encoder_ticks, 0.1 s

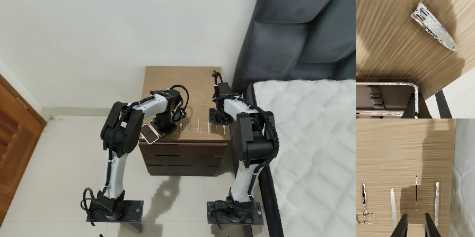R joints 6 107 71 -39 2 7, 395 -195 527, 27 -1 -96, -3 -100 0, 22. L joints -28 122 88 -58 -1 23, 344 53 498, -2 3 -100, -77 -64 -1, 4. Camera -157 -20 1374, 56 1 -83, 2 -100 0
2118,3268,2860,1608,2074,2133,22,1733,3431,3044,1392,2035,2304,4

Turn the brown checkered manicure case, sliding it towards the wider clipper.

2118,3268,2860,1608,2074,2133,23,1731,3409,3047,1374,2043,2311,0
